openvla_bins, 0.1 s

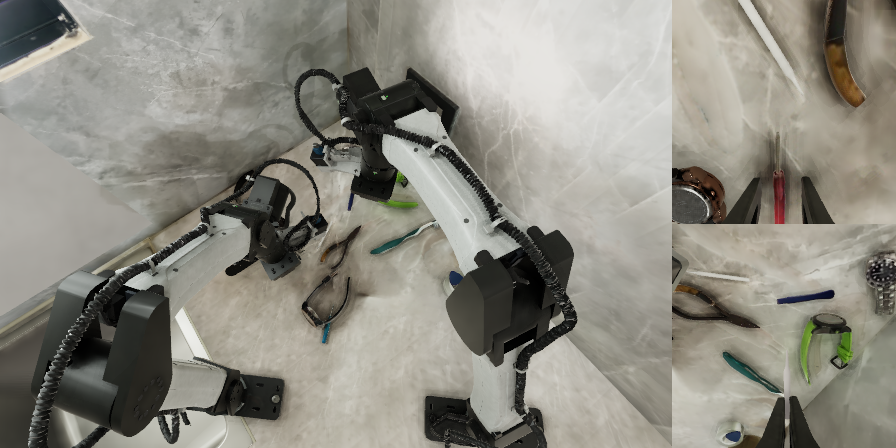R 70 -69 651, 2 27 96, 30 -92 25, 4. L -103 76 741, 19 31 93, 51 78 -37, 28. Camera 717, -6 -39 -92

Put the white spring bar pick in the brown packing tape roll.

144 140 121 125 138 122 0 128 128 128 128 128 128 78
